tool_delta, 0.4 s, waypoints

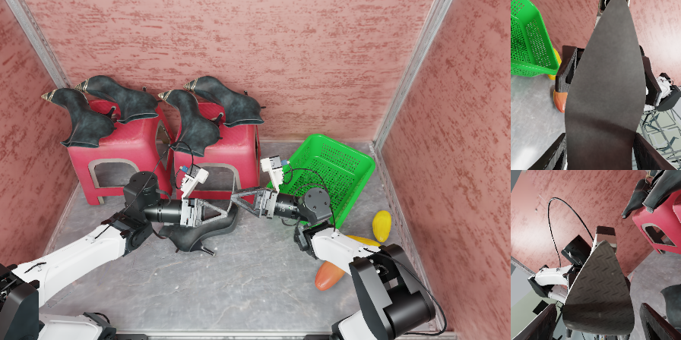R -39 595 402, -98 -16 12, -5 77 64, 76. L -74 621 367, 100 9 -1, 7 -85 -52, 62. Camera 891, 1 78 63, 100 -1 0

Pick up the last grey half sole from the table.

R499499499500500500495 L500500500500500500495
